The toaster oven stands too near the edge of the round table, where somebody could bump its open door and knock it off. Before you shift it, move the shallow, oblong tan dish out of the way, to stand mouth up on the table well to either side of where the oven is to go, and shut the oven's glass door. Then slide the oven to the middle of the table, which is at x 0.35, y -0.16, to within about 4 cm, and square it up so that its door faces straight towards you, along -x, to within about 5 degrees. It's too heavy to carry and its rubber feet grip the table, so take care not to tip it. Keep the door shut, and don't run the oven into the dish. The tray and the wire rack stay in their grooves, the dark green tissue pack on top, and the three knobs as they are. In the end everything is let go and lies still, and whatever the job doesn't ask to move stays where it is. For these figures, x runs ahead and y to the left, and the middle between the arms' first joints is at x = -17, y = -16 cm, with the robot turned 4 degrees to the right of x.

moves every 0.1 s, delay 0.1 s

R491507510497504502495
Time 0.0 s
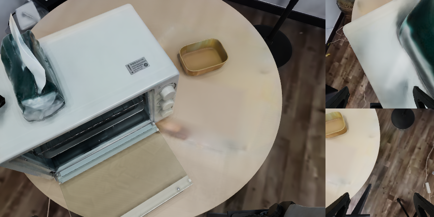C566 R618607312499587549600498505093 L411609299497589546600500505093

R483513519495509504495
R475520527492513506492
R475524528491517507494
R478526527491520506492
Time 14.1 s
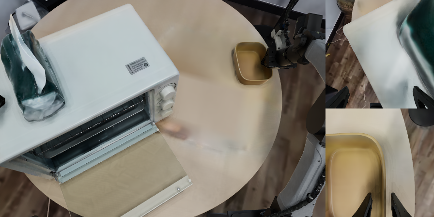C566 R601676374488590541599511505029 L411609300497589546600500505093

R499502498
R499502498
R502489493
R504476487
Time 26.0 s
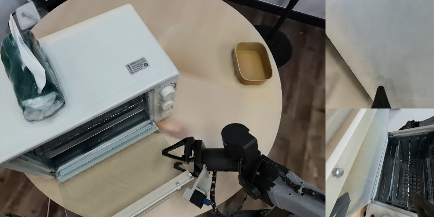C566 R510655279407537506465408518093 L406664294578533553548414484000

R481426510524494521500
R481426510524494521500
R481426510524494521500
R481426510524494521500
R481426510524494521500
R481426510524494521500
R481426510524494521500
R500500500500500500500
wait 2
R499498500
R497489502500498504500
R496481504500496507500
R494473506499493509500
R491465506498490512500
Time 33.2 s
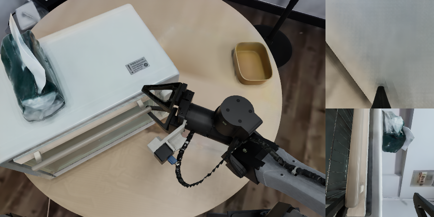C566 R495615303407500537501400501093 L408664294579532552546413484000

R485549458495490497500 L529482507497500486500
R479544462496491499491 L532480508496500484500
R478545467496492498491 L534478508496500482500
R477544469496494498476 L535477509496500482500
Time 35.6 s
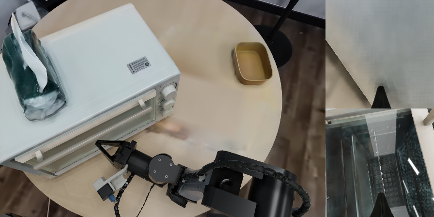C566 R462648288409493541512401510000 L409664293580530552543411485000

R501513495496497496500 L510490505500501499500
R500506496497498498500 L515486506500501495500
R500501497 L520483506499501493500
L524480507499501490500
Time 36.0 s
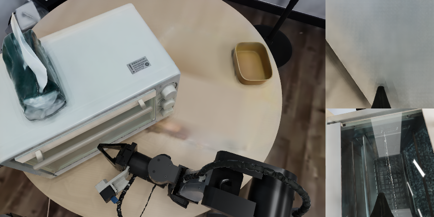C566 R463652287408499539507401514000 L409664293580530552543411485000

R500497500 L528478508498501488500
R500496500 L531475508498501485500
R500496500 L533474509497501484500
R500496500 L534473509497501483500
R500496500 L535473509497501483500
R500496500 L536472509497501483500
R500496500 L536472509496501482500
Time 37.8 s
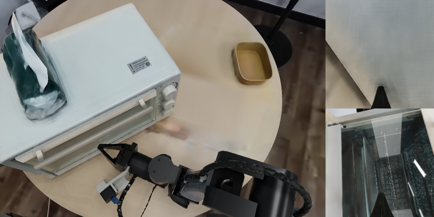C566 R463651287408498539508401514000 L409664294580530552543411485000

L540471513498500482500
L540471513498500482500
L540471513498500482500
L540472513498500482500
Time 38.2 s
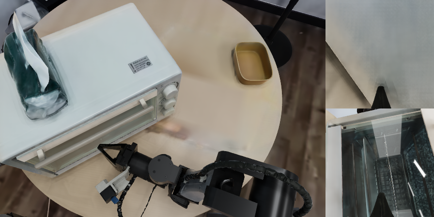C566 R463651287408498539508401514000 L410664294580530552543411485000

L539472513498499482500
L539472513498499482500
L539472513498500482500
L539473513499500482500
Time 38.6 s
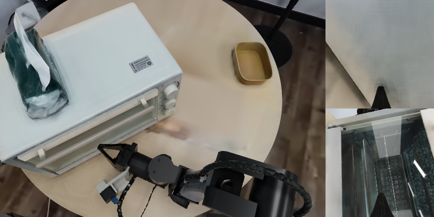C566 R463651287408498539508401514000 L410664294580530552543411485000

L539473513499500482500
L540473513499500482500
L540473513499500483500
L540473513499500483500
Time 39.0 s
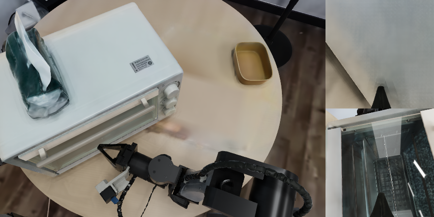C566 R463651287408498539508401514000 L411664295580529552543411485000

L540473513499500483500
L500500500500500500500
L500500500500500500500
L498500497
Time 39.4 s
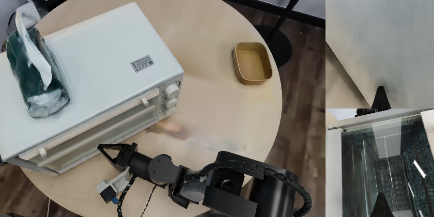C566 R463651287408498539508401514000 L411664295580529552542410485000

L498499498
L498499498
hold
hold
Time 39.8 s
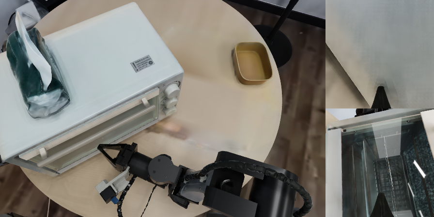C566 R463651287408498539508401514000 L411663294581528552541410485000

hold
hold
hold
L498501500
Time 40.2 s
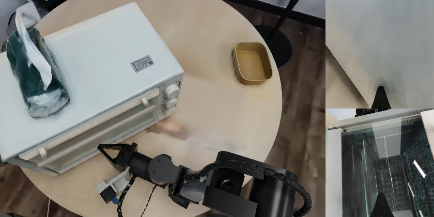C566 R463651287408498539508401514000 L411663294581528551540410485000

L498502500
L498500501506494498500
L498498502512489495500
L500497503512488493500
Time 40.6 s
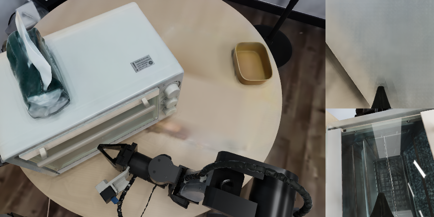C566 R463651287408498539508401514000 L411663294580525554540410484000

L502496505511489494500
L506491507507493494500
L510487506503495493500
L513485506500497491500
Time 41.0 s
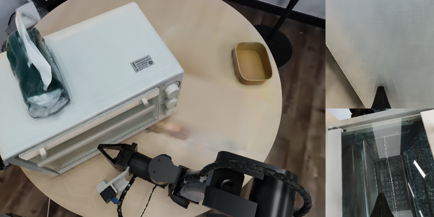C566 R463651287408498539508401514000 L411663294577518561536409480000

L517483505498498488500
L520480505497498486500
L523477505495498484500
L524476505494498483500
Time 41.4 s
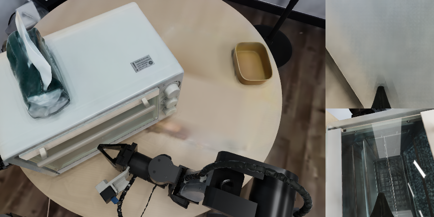C566 R463651287408498539508401514000 L411662294577517562537409479000

L525475506493498482500
L525475506493498482500
L525474506493498481500
L525474507493498481500
L526473507492498481500
L526473507492499480500
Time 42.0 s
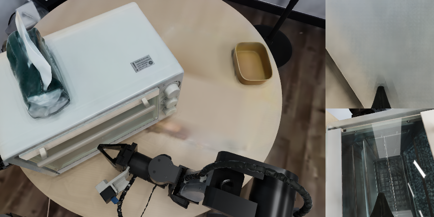C566 R463651287408498539508401514000 L411662294577517562537410479000

L527473507492499480500
L527473508492499480500
L528473508491499480500
L528473508491499480500
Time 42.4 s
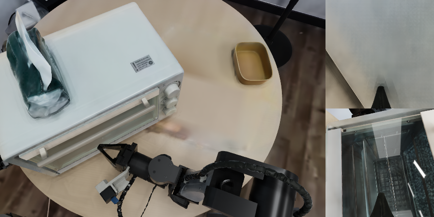C566 R463651287408498539508401514000 L411662294577517562537410478000

L529473509491499480500
L529473509492500480500
L530473510492500480500
L530473510492500480500
L531474510492500480500
L531474511492500480500
L531474511492501480500
L531474511492501480500
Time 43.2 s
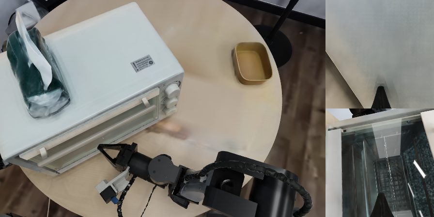C566 R463651287408498539508401514000 L412662294577517561537410477000

L531474512492501480500
L531475511492500481500
L500500500500500500500
L500500500500500500500
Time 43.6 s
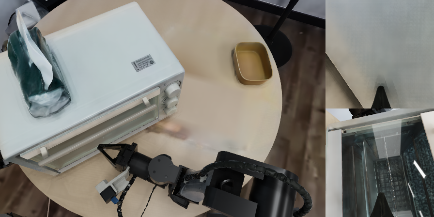C566 R463651287408498539508401514000 L412662295578516561536409478000

L499500496
L500500497
L500500497
hold
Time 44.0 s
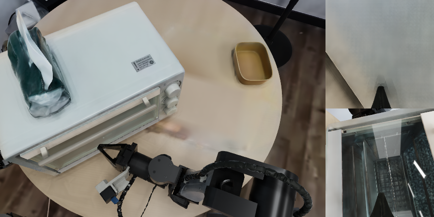C566 R463651287408498539508401514000 L412662294578516560535409477000

hold
hold
hold
L503500503499502501500
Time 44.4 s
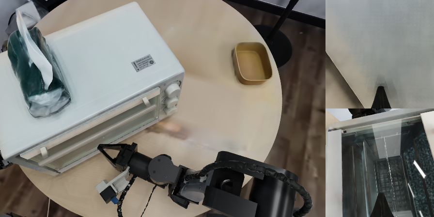C566 R463651287408498539508401514000 L412662294579516560535409477000

L505501507498504503500
L512499506496505500500
L519496505496506497500
L526493502495506495500
L533491502495508493500
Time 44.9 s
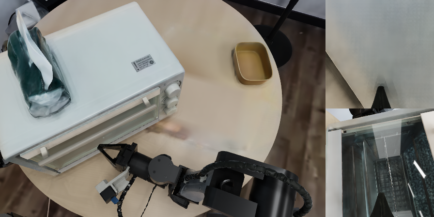C566 R463651287408498539508401514000 L412662295579517558535408479000

L538490504495510491500
L543489506495511490500
L545488511498512490500
L548488516500512490500
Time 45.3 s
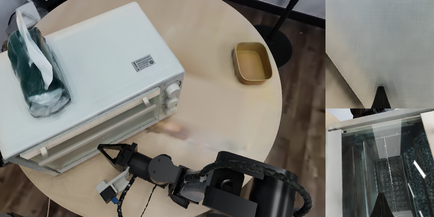C566 R463651287408498539508401514000 L412662295581518556535409479000

L551489520501511490500
L553489524502510490500
L554490526503510490500
L500500500500500500500
